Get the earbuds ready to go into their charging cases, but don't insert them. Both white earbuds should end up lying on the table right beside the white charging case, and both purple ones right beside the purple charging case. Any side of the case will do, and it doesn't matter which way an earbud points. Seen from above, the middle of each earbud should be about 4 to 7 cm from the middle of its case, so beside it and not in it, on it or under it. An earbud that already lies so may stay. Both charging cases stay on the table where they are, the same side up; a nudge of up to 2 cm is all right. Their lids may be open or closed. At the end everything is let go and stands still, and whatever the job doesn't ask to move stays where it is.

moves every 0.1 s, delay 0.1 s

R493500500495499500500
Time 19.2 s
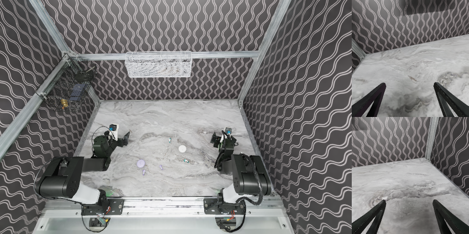C552 R567700370517528594598506481091 L414695374520527594597506478090

R486501500490499501500
R472498502484498502492
R464496504480498502492
R460503501476499502491
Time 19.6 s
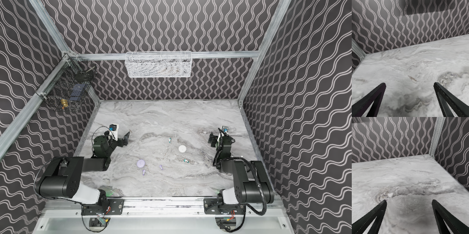C552 R561699370513536592599506484085 L414695374520527594597506478090

R462512495473501502495
R471517491475503501500
R472515490476503500494
R470514491476503500495
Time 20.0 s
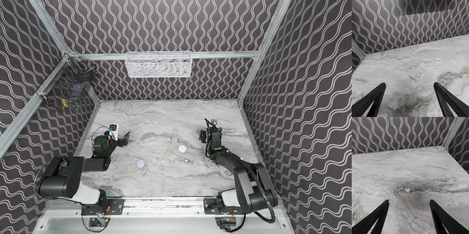C552 R546698372507554584599505489077 L414695374520527594597506478090

R471512493478503500500
R470510493478503500495
R469510492477503499495
R471508492479502499500
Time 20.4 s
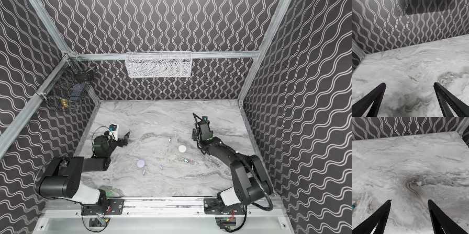C552 R533699373505569572599504490070 L414695374520527594597506478090

R470507491479502499495
R469508489478502499495
R470507490479501499500
R467507489478500500494
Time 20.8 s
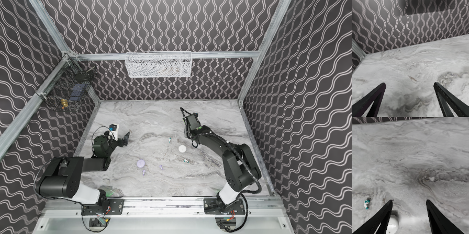C552 R521699374504581559599503490065 L414695374520527594597506478090

R467508487476500500494
R469507487478500500500
R467508485477499500495
R466509483475499499495
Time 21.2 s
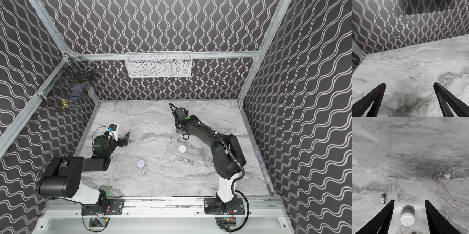C552 R508699375501590545600503492058 L414695374520527594597506478090

R468507484477499499500
R470510482477499500495
R477511478477499499495
R480510481479499499500
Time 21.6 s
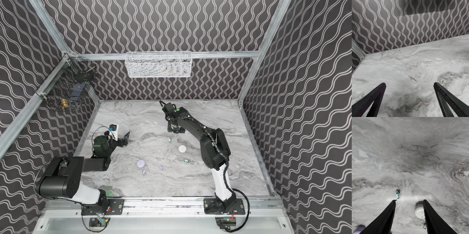C552 R496700376498596529600504494051 L414695374520527594597506478090

R487509481482499499500
R492511480483499498500
R495512481484499498500
R494512484486499499500
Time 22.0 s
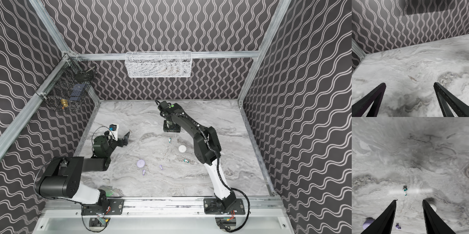C552 R490702375496598517600505494050 L414695374520527594597506478090

R495513484487499499500
R496511485488499499500
R498510486490499498500
R500511487492499498500
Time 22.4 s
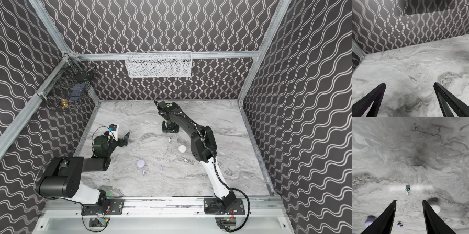C552 R487705375495599510600506495050 L414695374520527594597506478090

R502512486493499497500
R502510487493499497500
R502510488494499497500
R503510488494499497500
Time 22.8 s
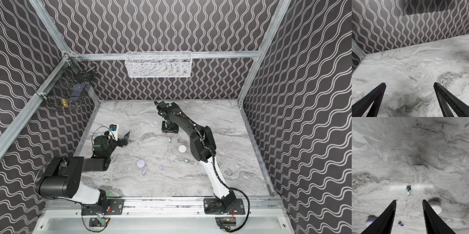C552 R487705374495599509600506495050 L414695374520527594597506478090

R503509488494499497500
R503509488494499497500
R503509488494499497500
R502509488494499497500
R502509488494499497500
R503508489494499498500
R503507490495500498500
R504506490495500498500
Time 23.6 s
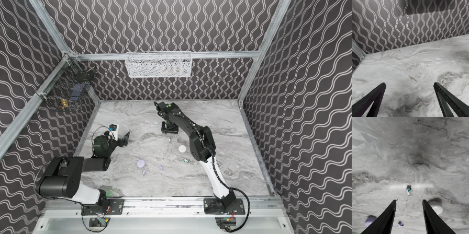C552 R487706374495600508600506495050 L414695374520527594597506478090

R504506491495500497500
R504505492496500498500
R503504492496500498500
R503504492496500498500
R503504492496500498500
R503503492496500498500
R503503492496500498500
R503504493497500498500
R503503494497500498500
R503504494497500498500
R503503494497500498500
R502503494497500498500
R502503494497500498500
R502503494497500498500
R502503495497500498500
R502503495
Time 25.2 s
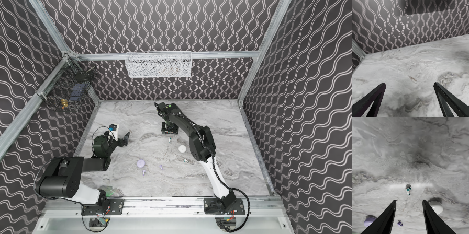C552 R487707373495600506600505495050 L414695374520527594597506478090

R501502496
R500499497
R500498498
R500498498
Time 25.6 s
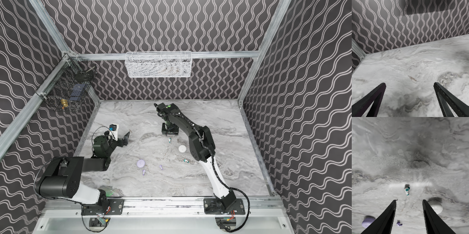C552 R487708372497600504600504495050 L414695374520527594597506478090

R500498499
R500498499
R497506497
R494513496500499500500
R495514496
R496516498
R496513502
R497514502
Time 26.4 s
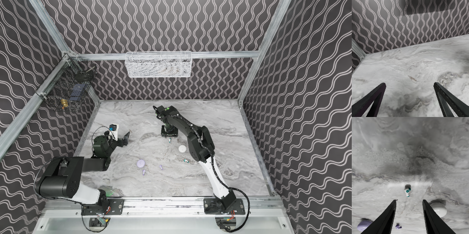C552 R487712370497600503600503496050 L414695374520527594597506478090

R497514501
R498513500
R498513500
R498513501
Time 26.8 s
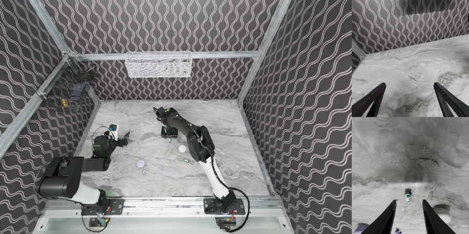C552 R486715370497600504600503496050 L414695374520527594597506478090

R498513501
R499511500
R500508499
R499505499
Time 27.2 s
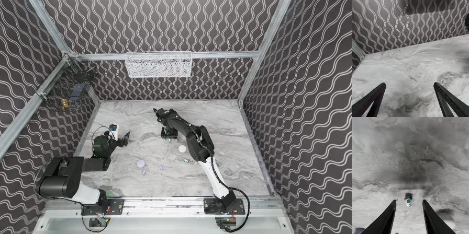C552 R486718371497600504600503496050 L414695374520527594597506478090

R499504500
R500504499
R500504499
R500504499
R500504499
R500504499
R500504499
R500504499
R500503499
R500503499
hold
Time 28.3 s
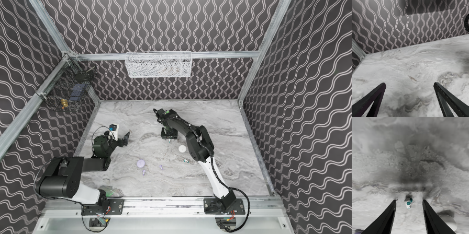C552 R486719371497600504600503496050 L414695374520527594597506478090

hold
hold
R500504499500500501482
R500506499500500500482
R500505499500500500476
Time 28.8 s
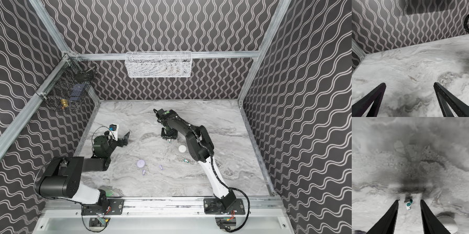C552 R486719371497600504600503496037 L414695374520527594597506478090

R499503500500500501484
R498503499500500501481
R497503499500500502489
R497503499500500502493
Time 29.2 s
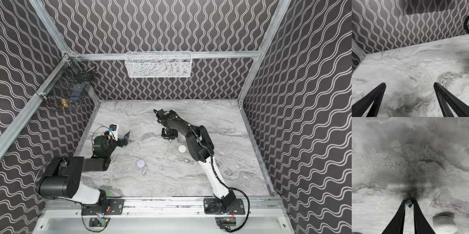C552 R486720371498600504600502496015 L414695374520527594597506478090

R497503499500500502493
R497503499500500502493
R497503499
R497503499
R497495499
R497487499
R501476487498497500490
R505465476496493499490
R509467466496491499490
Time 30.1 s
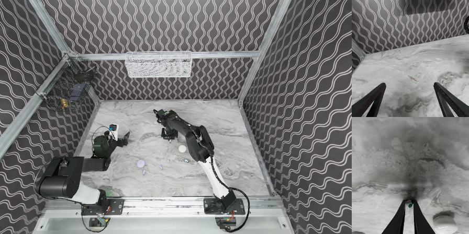C552 R486720369498600503600502496015 L414695374520527594597506478090

R511469462498490500490
R512474464500490501490
R507479477502492502490
R503489490503493503490
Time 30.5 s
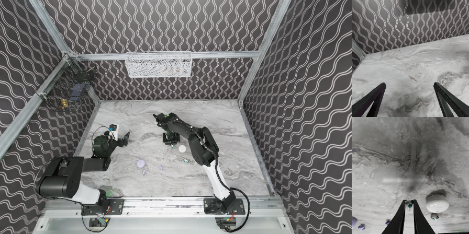C552 R490715357502600496600498504015 L414695374520527594597506478090

R501496497503493503490
R500499499503494503490
R500497500504494504490
R499494501504494504490
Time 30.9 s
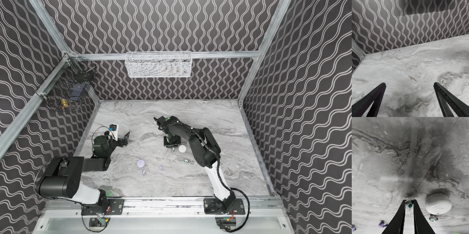C552 R492719354502600496600498508015 L414695374520527594597506478090

R498492503504495504490
R498493504504496504490
R500495504503497503490
R501496503502498503490
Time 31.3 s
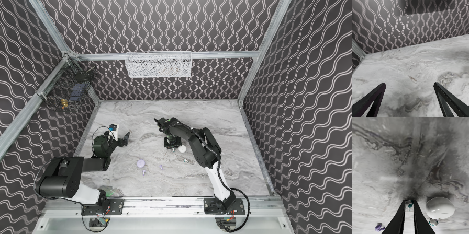C552 R492720354502600497599499510015 L414695374520527594597506478090

R501496503502498502490
R501496503502498502490
R500496503502498502490
R501496503502498502490
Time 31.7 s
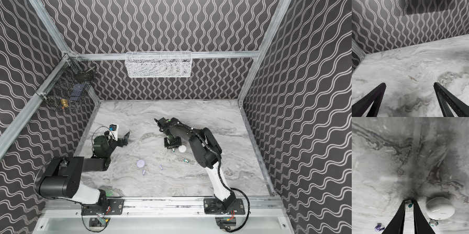C552 R492720354501600498599499511015 L414695374520527594597506478090

R501496503502498502490
R501496503502498502490
R501496503502498502490
R501496503502498502490
R500496502
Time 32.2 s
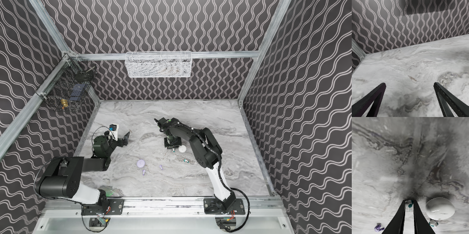C552 R492720354501600498599500511015 L414695374520527594597506478090

R500496502
R500496502
R500496503501499501514
R500496503501499501512
R500496502501499501509
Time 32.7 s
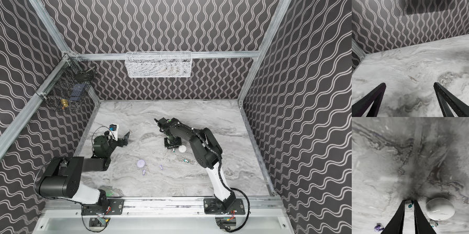C552 R492720354500600499599500512021 L414695374520527594597506478090

R501496501
R501496500
R501496500
R501496499
R501496500
R501496500
R502496500
R502496500
R502486500
R501477499
R497458494500494501506
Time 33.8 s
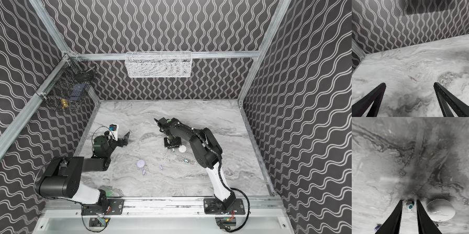C552 R491720354500600499599500513026 L414695374520527594597506478090

R492440490501489501506
R486442478501487501508
R482452465500486501505
R482466456499486499500
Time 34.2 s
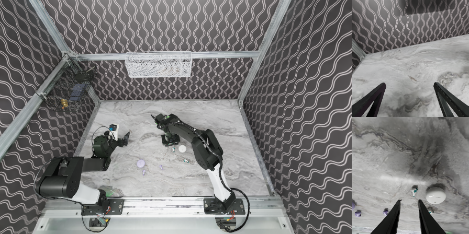C552 R488709352498600501598502521035 L414695374520527594597506478090

R489477467498490499500
R489484469499491499505
R488488468499491499505
R487489466500490500500
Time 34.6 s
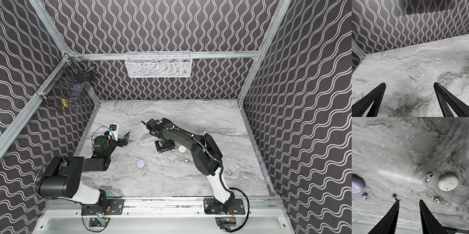C552 R481705342499600499595501533039 L414695374520527594597506478090

R488489470500491500500
R491491476501492501505
R492494483501494501505
R493495485501494501500
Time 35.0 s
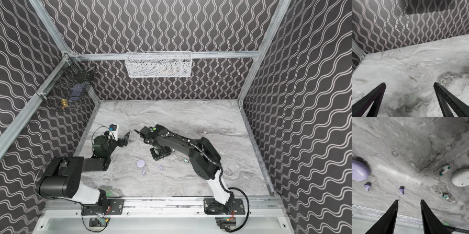C552 R477705332500600498591500542044 L414695374520527594597506478090

R492495486501493502500
R493495489501494502500
R496494493501495502500
R497494495501497502500
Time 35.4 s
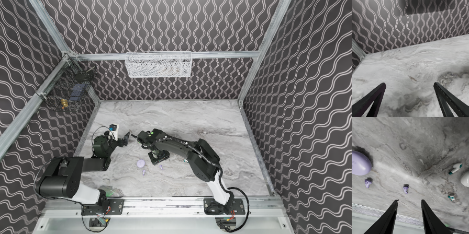C552 R475707328501600498588500547045 L414695374520527594597506478090

R498496496501498502500
R498498497
R498499497
R498497498
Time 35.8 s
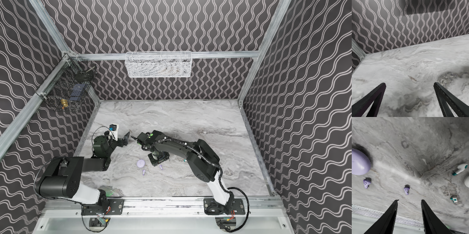C552 R474709327501600498588500548045 L414695374520527594597506478090

R498494498
R498492498
R498491498
R499491498
R499491497
R499491498
R499491498
R499491498
R499491498
R499491498
R499491498
R499492499
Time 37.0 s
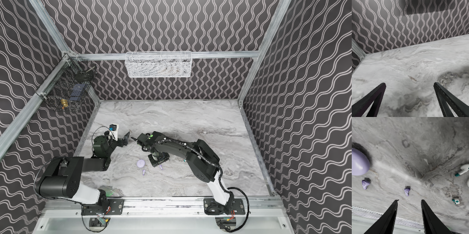C552 R474710327500600498587501549045 L414695374520527594597506478090

R499493500
R500495500
R500496500
R500496500
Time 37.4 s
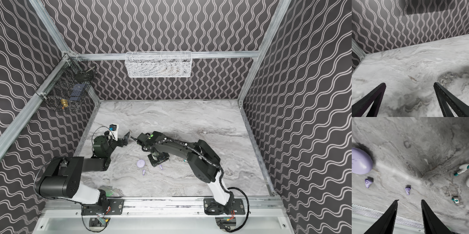C552 R474709327499600499587501549045 L414695374520527594597506478090

R500496500
R500496500
R500497500
R500497500
R500497500
R500497500
R500497500
R500497500
R500497500
R500498500
R499506498500499500500
R498513496
R498514496
R498517497
R498517500
R498519500
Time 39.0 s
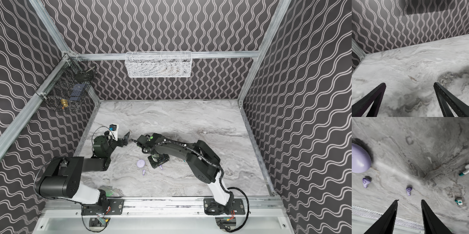C552 R474711325499600499586501550045 L414695374520527594597506478090

R499519499
R499519499
R500520499
R500521499
